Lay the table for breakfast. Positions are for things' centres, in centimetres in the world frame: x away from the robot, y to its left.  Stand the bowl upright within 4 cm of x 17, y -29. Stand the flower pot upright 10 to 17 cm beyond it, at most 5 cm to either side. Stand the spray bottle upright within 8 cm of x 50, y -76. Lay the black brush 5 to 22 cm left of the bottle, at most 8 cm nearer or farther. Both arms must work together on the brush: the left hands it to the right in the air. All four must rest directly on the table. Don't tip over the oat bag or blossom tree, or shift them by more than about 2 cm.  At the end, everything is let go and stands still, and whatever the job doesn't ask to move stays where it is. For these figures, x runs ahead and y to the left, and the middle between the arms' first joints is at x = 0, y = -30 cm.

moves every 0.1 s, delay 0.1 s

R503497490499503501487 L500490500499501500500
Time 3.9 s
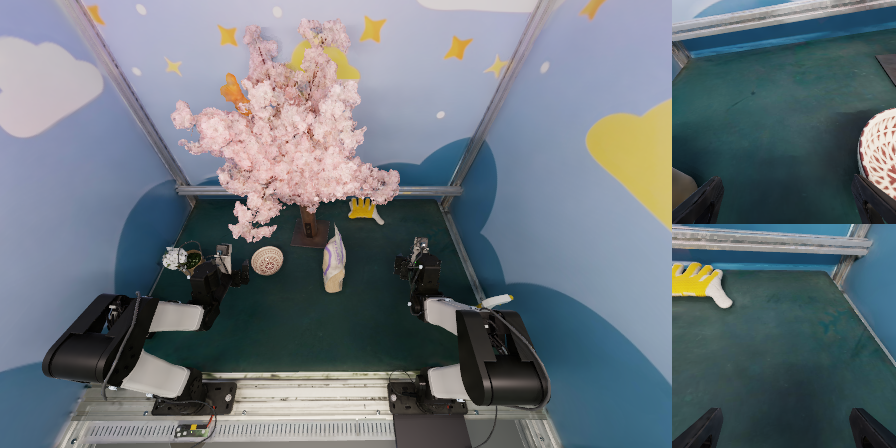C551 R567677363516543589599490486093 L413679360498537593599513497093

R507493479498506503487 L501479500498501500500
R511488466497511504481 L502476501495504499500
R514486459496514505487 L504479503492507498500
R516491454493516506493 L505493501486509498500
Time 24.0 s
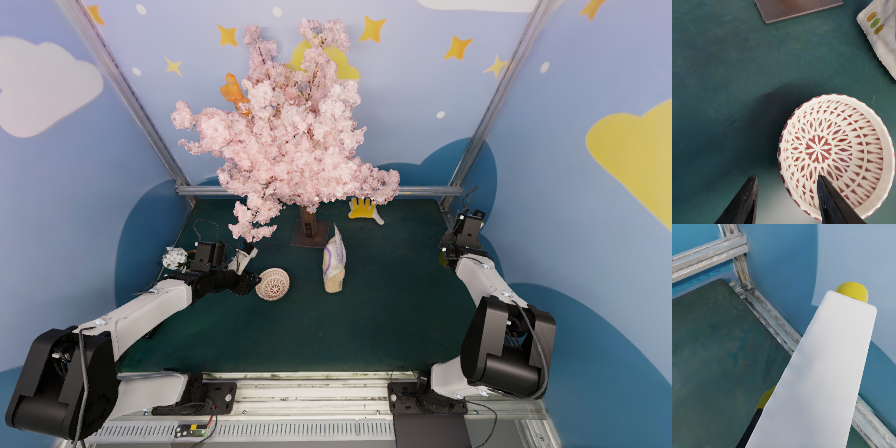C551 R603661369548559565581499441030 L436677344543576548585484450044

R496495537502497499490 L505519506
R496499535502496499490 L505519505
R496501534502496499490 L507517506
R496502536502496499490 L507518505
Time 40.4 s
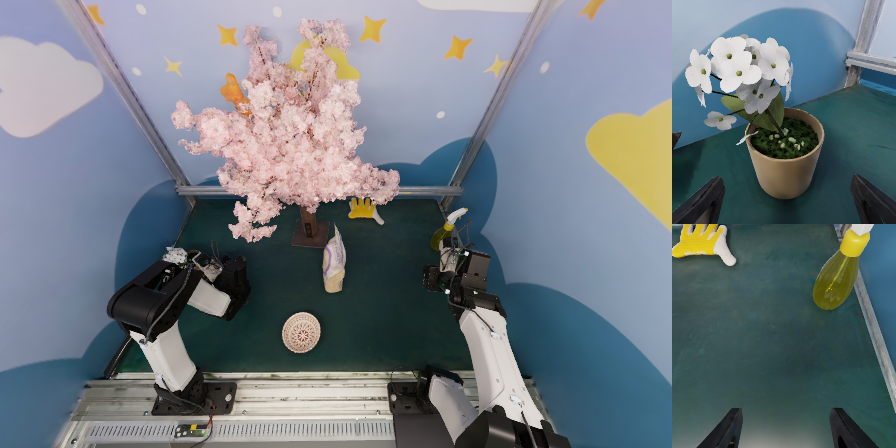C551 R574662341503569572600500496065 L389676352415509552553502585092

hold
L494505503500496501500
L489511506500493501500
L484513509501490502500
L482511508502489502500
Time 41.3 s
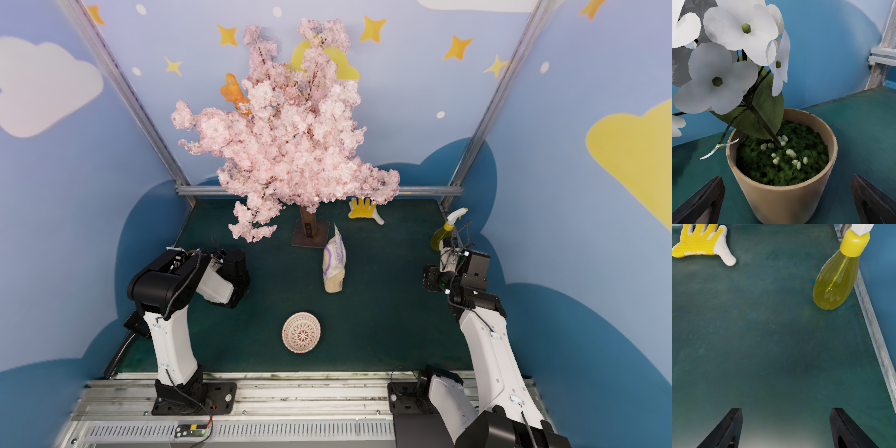C551 R574662341503569572600500496065 L382681358409508541541503591092

L489502499500493502500
L490501498500493502500
L491502497500494502500
L490501499500493502500
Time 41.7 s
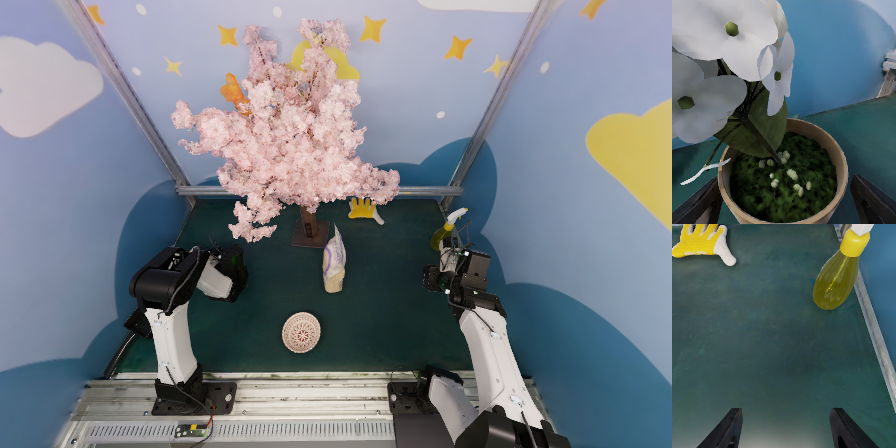C551 R574662341503569572600500496065 L378681359407506535536502593092

L492501498500495502500
L493500498500495502500
L493501498500495502500
L491500499500494502500
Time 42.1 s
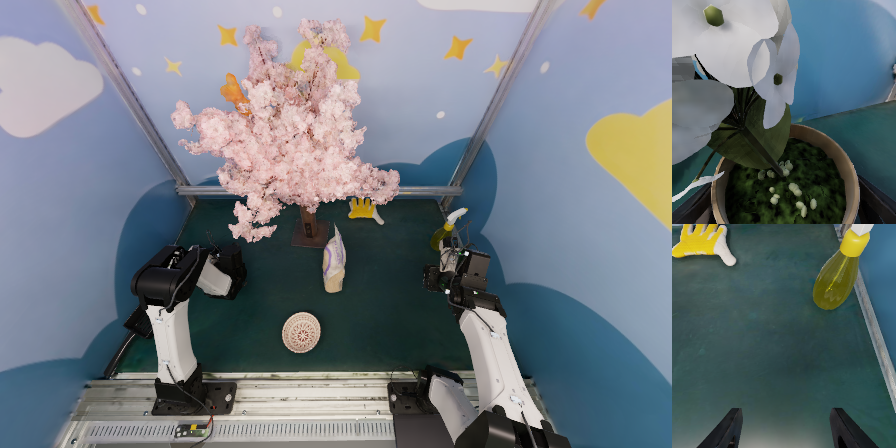C551 R574662341503569572600500496065 L376682360405505532532502595092

L493499499501495501500
L495499498500496501500
L498500496
L499500496499498501493
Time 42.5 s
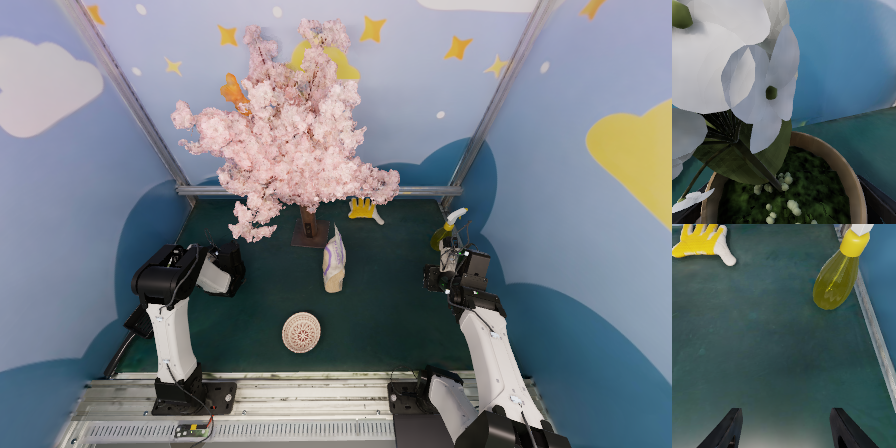C551 R574662341503569572600500496065 L374682361404505529529502596092

L499500496500498501493
L499500496500498501486
L499500496500498501486
L499501497500499500486
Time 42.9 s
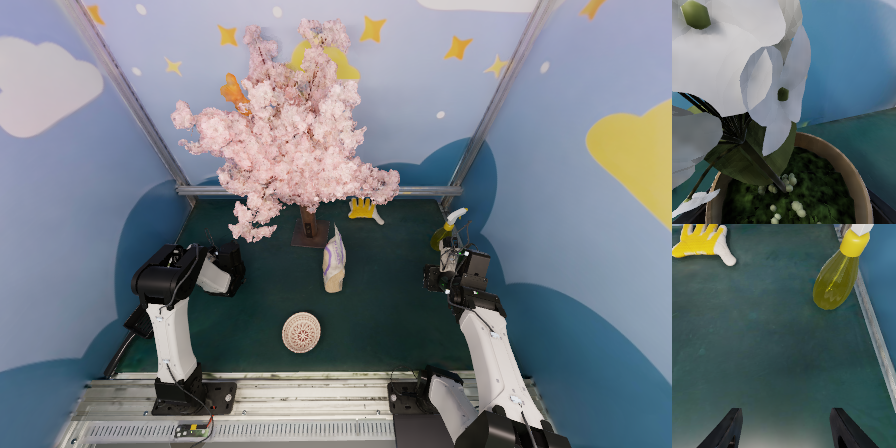C551 R574662341503569572600500496065 L374681360404504528528502596081

L499501497500499500493
L500501497500499500493
L500501497500499500493
L500501498
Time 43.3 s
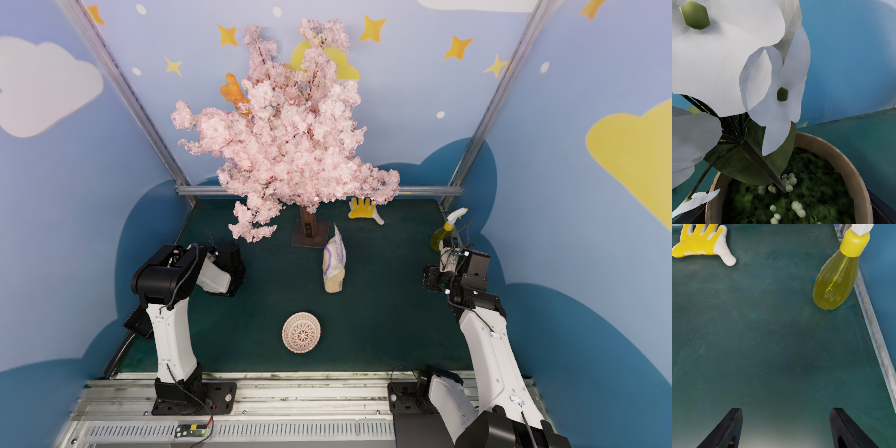C551 R574662341503569572600500496065 L374681360404504528528502596081

L499501498
L499501497
L500501498
L500501498
L500501498
L500501497
L500501497
L500501498
L500501498
L500500498
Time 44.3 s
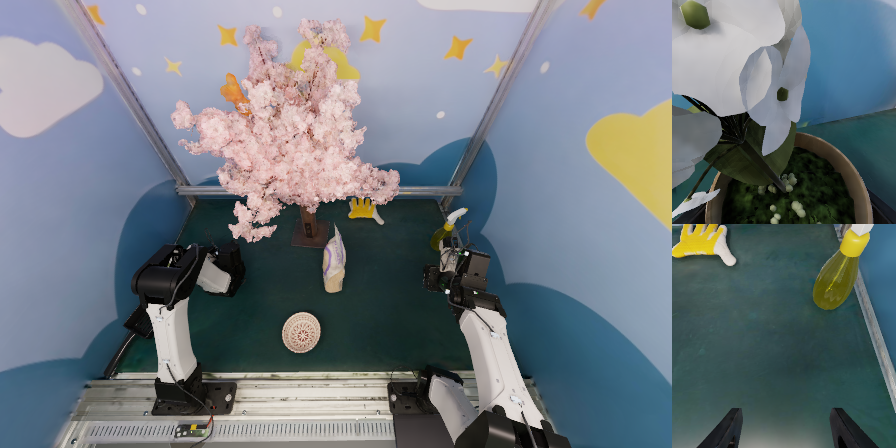C551 R574662341503569572600500496065 L374682360404504528528502596081

L500501498
L500501498
L500501498
L500501498
L500501498
L500501498
L500501498
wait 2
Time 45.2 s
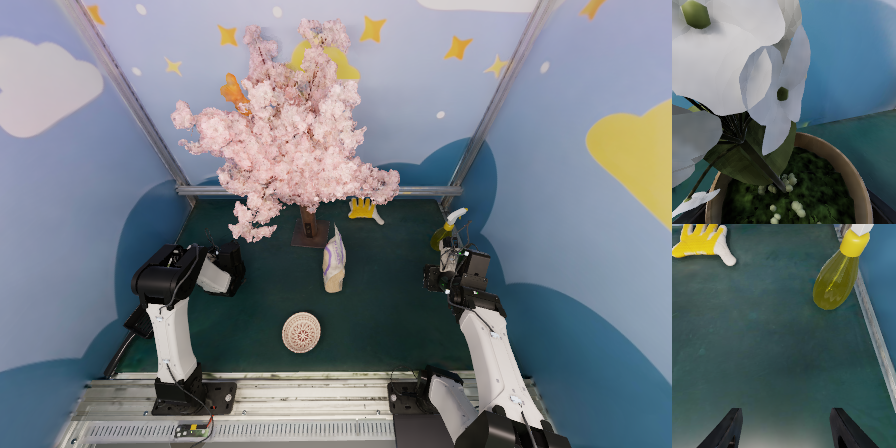C551 R574662341503569572600500496065 L374682360404504527528501596081

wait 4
L502489498
L504477498
L512457498500503501490
L519439498502507500490
L528444502504515500490
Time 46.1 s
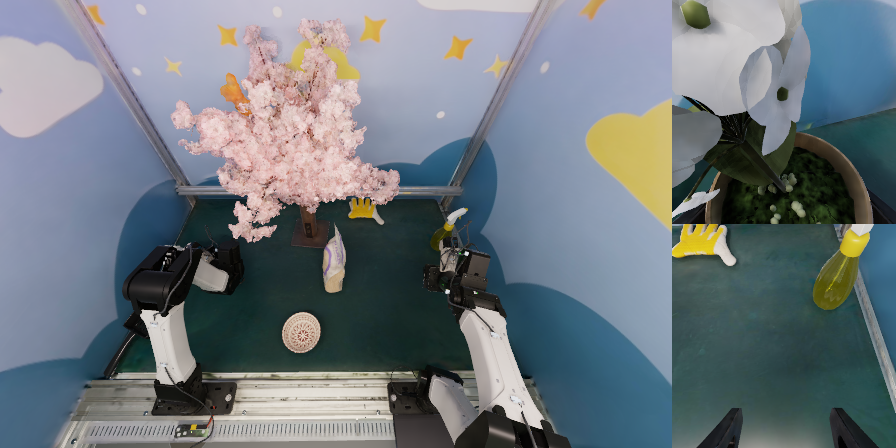C551 R574662341503569572600500496065 L375676359404505528528506596081

L531460506503521500490
L531482509501525500490
L532488514501528500490
L535481519506530499490
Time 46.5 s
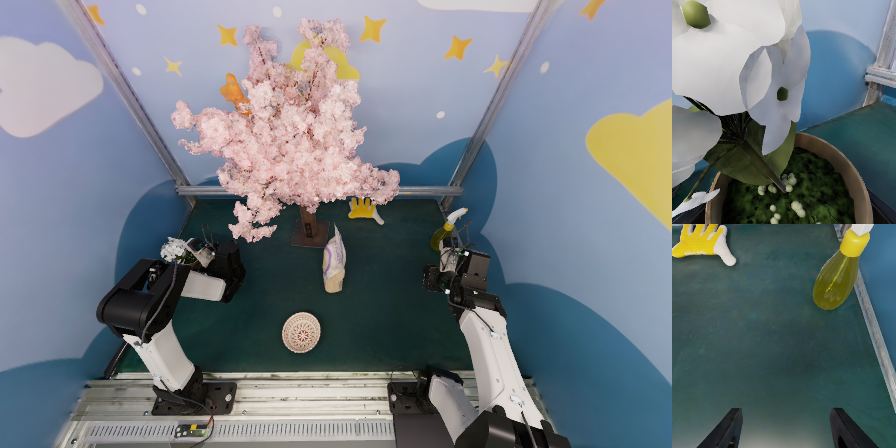C551 R574662341503569572600500496065 L383669358411507545545509589081

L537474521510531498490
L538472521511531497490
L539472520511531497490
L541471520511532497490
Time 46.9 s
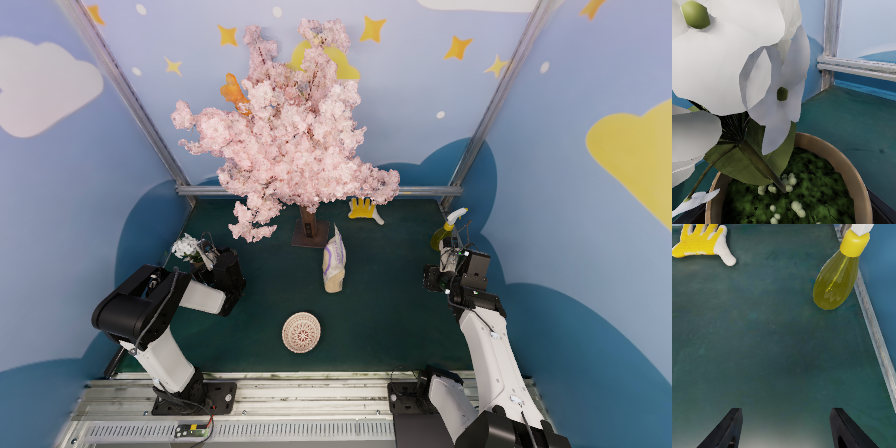C551 R574662341503569572600500496065 L392669360426510566567511573081

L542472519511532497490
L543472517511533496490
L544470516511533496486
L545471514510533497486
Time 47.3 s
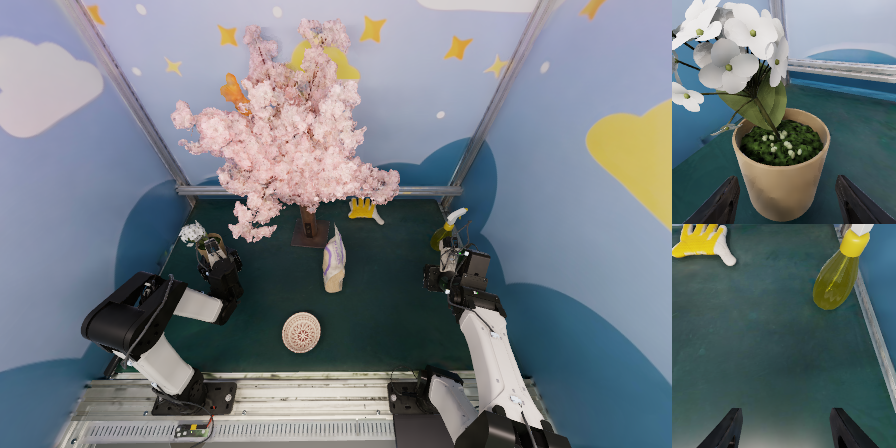C551 R574662341503569572600500496065 L401668362447512584585509553069

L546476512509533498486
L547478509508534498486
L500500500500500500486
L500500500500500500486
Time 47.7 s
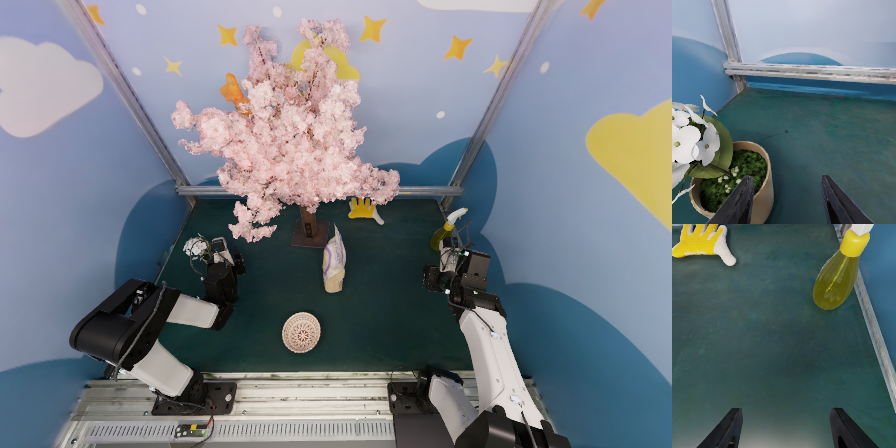C551 R574662341503569572600500496065 L410667364470513595595506529047

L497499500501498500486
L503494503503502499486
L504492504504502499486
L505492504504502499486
